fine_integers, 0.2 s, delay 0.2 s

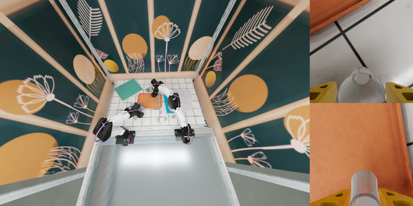R 451 7 53, 9 33 -94, 97 -26 0, 25. L 221 155 38, 35 -24 -91, -56 -83 0, 46. Camera -167 -11 946, 49 0 -87, -3 -100 -2
45075,698,5279,-23075,-17661,-4046,2485,22089,15493,3822,28170,-8614,6281,4588

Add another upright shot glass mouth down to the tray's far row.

45723,491,5467,-23093,-17549,-4349,1118,22714,15067,4628,28025,-8544,6522,4556
